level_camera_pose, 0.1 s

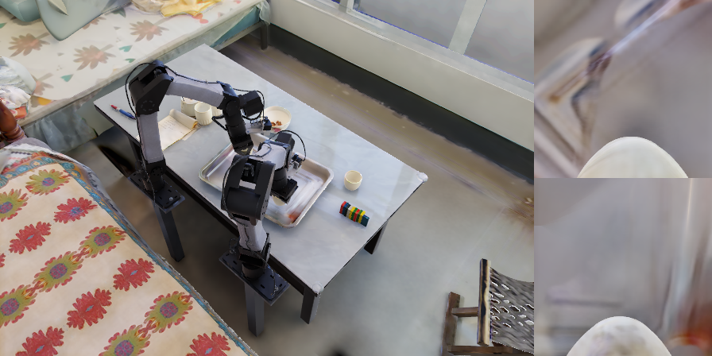R 41 1046 796, 9 99 13, 82 1 -57, 55. L -81 1045 1004, 17 98 4, 30 -1 -95, 57. Camera 1106, 0 77 64, 100 0 0
R510762449509599513582501443055 L480761501517598504530499405057

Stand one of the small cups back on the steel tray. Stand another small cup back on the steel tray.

R512765450511598515582500442014 L482764502518598505530500405016
